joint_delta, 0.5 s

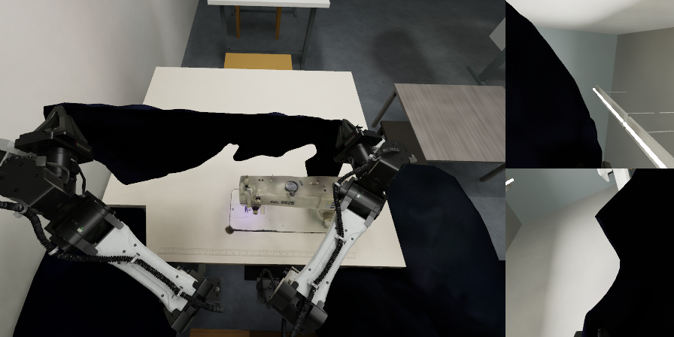R joints -36 70 82 -17 -46 109, 350 -271 475, 98 17 -5, -11 36 -93, 9. L joints 57 66 98 -17 43 -108, 247 336 602, 96 22 19, -21 9 97, 8. Camera -83 -32 953, 52 0 -85, 2 -100 2

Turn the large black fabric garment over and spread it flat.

R500501503504500489491 L500497500502500505492
